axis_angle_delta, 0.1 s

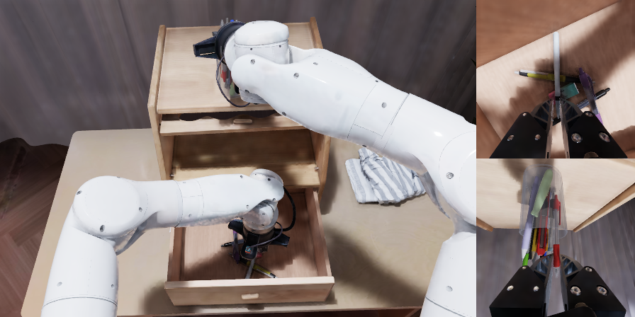R 652 38 511, 86 24 -45, -24 97 5, 9. L 401 -28 48, -3 2 -100, 34 94 1, 7. Camera 9 -3 983, 58 2 -81, 0 -100 -3

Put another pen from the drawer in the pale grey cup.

right position: 0.0 0.1 0.0; rotation: 0.11 0.95 0.28 0.5; gripper: 2.4
left position: -0.1 0.0 -0.1; gripper: 0.0
